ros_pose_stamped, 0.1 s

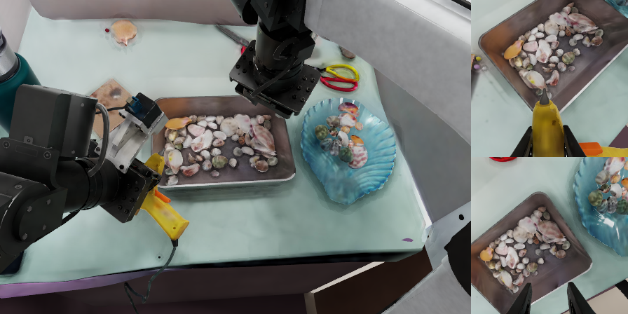R 353 -137 161, 20 -12 -97, -64 -77 -4, 38. L 287 56 105, 42 -47 -78, -71 -70 4, 30. Camera 56 -1 558, 47 -15 -87, -17 -98 8
right_pose: {position: {x: 0.3531, y: -0.1372, z: 0.1607}, orientation: {x: 0.933, y: -0.340, z: 0.115, w: 0.021}}
right_gripper: {position: 0.0378}
left_pose: {position: {x: 0.2868, y: 0.0561, z: 0.1046}, orientation: {x: 0.872, y: -0.358, z: 0.300, w: 0.144}}
left_gripper: {position: 0.0303}

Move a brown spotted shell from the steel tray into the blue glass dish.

right_pose: {position: {x: 0.3653, y: -0.1179, z: 0.1367}, orientation: {x: 0.903, y: -0.416, z: 0.099, w: 0.029}}
right_gripper: {position: 0.0303}
left_pose: {position: {x: 0.2928, y: 0.0499, z: 0.1296}, orientation: {x: 0.837, y: -0.380, z: 0.357, w: 0.164}}
left_gripper: {position: 0.0194}
